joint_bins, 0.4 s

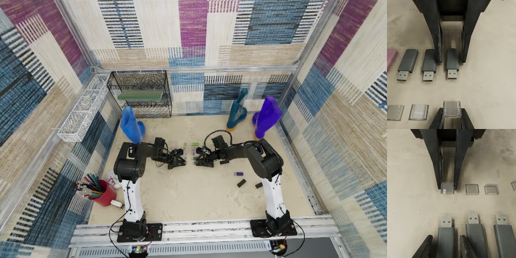R joints 28 125 69 2 -47 -46, 351 25 13, -1 84 -55, 100 0 -2, 29. L joints -9 121 63 -18 58 74, 350 109 13, 0 -86 -52, -100 0 1, 16. Camera -120 53 896, 64 -1 -77, -3 -100 -1

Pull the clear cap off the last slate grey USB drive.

123 105 131 96 125 122 81 128 128 128 128 128 128 2
